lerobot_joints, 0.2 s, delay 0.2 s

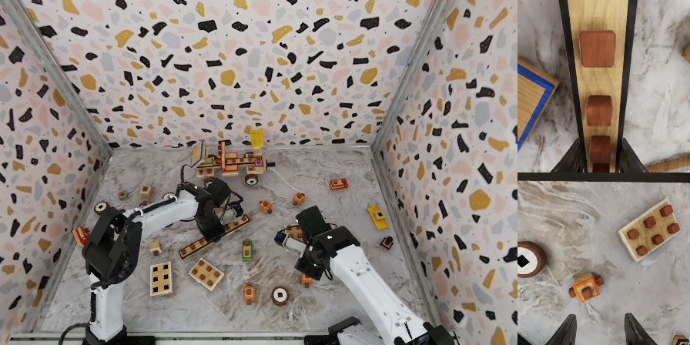R joints 22 65 50 -61 0 -40, 202 -223 112, 24 9 -97, 86 -48 16, 45. L joints -35 119 88 -55 1 25, 330 67 33, 5 -5 -100, -87 -50 -2, 31. Camera -118 -107 907, 63 2 -77, 0 -100 -3
{"right_j1.pos": 21.9, "right_j2.pos": 65.1, "right_j3.pos": 50.0, "right_j4.pos": -61.1, "right_j5.pos": 0.2, "right_j6.pos": -40.0, "right_grip.pos": 48, "left_j1.pos": -35.4, "left_j2.pos": 119.1, "left_j3.pos": 87.8, "left_j4.pos": -54.5, "left_j5.pos": 1.4, "left_j6.pos": 24.6, "left_grip.pos": 33}

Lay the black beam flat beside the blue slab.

{"right_j1.pos": 21.9, "right_j2.pos": 65.1, "right_j3.pos": 50.0, "right_j4.pos": -61.1, "right_j5.pos": 0.2, "right_j6.pos": -40.0, "right_grip.pos": 48, "left_j1.pos": -35.0, "left_j2.pos": 120.5, "left_j3.pos": 86.0, "left_j4.pos": -55.3, "left_j5.pos": 0.8, "left_j6.pos": 24.6, "left_grip.pos": 0}
